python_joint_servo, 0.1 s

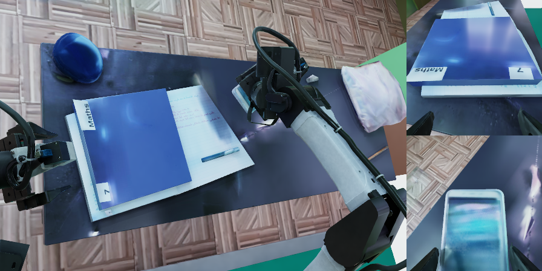R joints 26 124 99 -40 35 53, 499 -172 97, 57 -35 -74, -56 -83 -4, 74. L joints 14 56 11 -16 58 59, 197 211 58, 45 -76 -46, -87 -50 -3, 91. Camera 45 263 726, 38 -41 -83, 16 -85 50
right.servo_j([0.452, 2.156, 1.734, -0.701, 0.609, 0.922])
right.gripper.move(0.074)
left.servo_j([0.240, 0.977, 0.187, -0.278, 1.019, 1.031])
left.gripper.move(0.091)

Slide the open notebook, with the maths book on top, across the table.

right.servo_j([0.370, 2.282, 1.883, -0.765, 0.602, 0.935])
right.gripper.move(0.060)
left.servo_j([0.132, 1.130, 0.104, 0.023, 0.926, 0.898])
